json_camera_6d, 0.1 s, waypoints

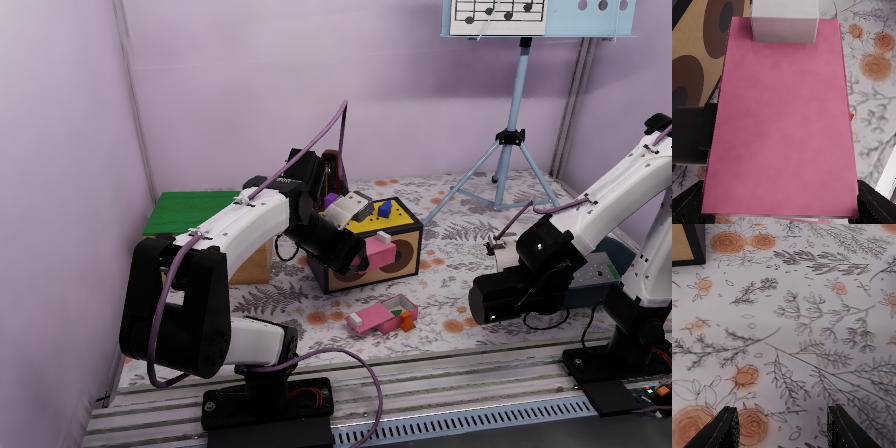R 285 118 954, -10 7 99, 98 -14 11, 34. L 27 58 914, 54 39 74, 65 36 -67, 52. Camera 688, 1 -85 -52
{"right": {"position": [0.285, 0.118, 0.954], "rotation": [-0.150, -0.987, 0.054, 0.983, -0.144, 0.111], "gripper": 0.034}, "left": {"position": [0.027, 0.058, 0.914], "rotation": [0.527, -0.848, 0.064, 0.654, 0.356, -0.667], "gripper": 0.052}}

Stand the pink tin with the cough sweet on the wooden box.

{"right": {"position": [0.273, 0.118, 0.950], "rotation": [-0.149, -0.987, 0.063, 0.981, -0.139, 0.132], "gripper": 0.034}, "left": {"position": [0.031, 0.030, 0.913], "rotation": [0.497, -0.867, -0.038, 0.651, 0.401, -0.645], "gripper": 0.046}}
